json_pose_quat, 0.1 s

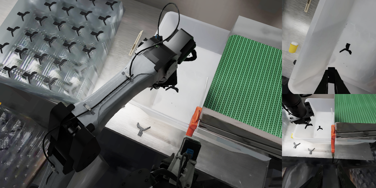R 241 -54 248, 76 0 -65, 1 -100 1, 29. L 475 80 130, 29 11 -95, 40 -91 2, 13. Camera 151 0 781, 36 15 -92, 38 -93 0
{"right": {"position": [0.241, -0.054, 0.248], "rotation": [0.005, 0.910, 0.005, 0.415], "gripper": 0.029}, "left": {"position": [0.475, 0.080, 0.130], "rotation": [0.024, -0.966, -0.206, -0.154], "gripper": 0.013}}

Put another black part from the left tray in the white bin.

{"right": {"rotation": [0.004, 0.910, 0.006, 0.415], "gripper": 0.030}, "left": {"position": [0.472, 0.055, 0.093], "rotation": [0.016, -0.982, -0.132, -0.135], "gripper": 0.007}}
